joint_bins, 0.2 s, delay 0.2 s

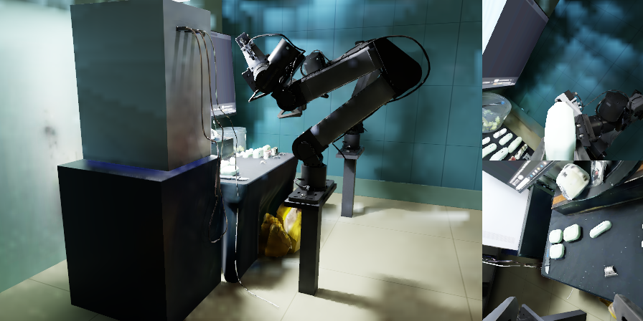R joints 61 61 37 -3 11 61, 196 -13 184, 58 67 -46, 17 -65 -74, 81. L joints 8 40 14 64 71 -71, 187 178 304, 40 -90 19, -79 -24 56, 20. Camera -209 1203 270, 40 -89 -21, -91 -41 0

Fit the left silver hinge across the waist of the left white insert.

126 139 138 116 124 103 225 128 128 129 122 127 130 26
